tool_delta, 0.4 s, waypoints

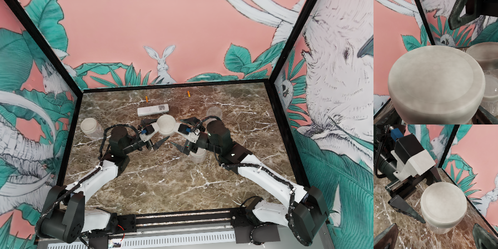R -46 704 367, -85 27 46, 38 -29 88, 90. L -116 763 414, 82 13 55, 50 30 -82, 82. Camera 992, -2 87 49, 100 2 0

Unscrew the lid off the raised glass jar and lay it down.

R502504513500501502501 L503499500501502501484
